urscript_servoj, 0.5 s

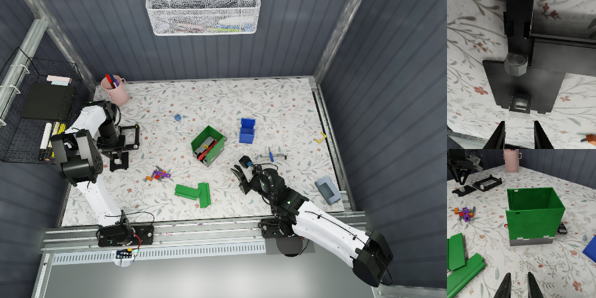R joints 45 33 10 2 1 0, 197 -114 134, 68 65 -35, 69 -72 0, 17. L joints 8 118 88 -77 -9 -2, 312 373 52, -29 11 -95, 12 -98 -15, 28. Camera -146 -48 965, 46 -3 -89, -5 -100 0
servoj([0.7893, 0.5698, 0.1791, 0.0330, 0.0132, -0.0015]) # right
rq_move(208) # right
servoj([0.1476, 2.0524, 1.5442, -1.3457, -0.1554, -0.0306]) # left
rq_move(179) # left

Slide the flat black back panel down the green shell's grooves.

servoj([0.1529, 2.0524, 1.4978, -1.2929, -0.1575, -0.0242]) # left
rq_move(176) # left
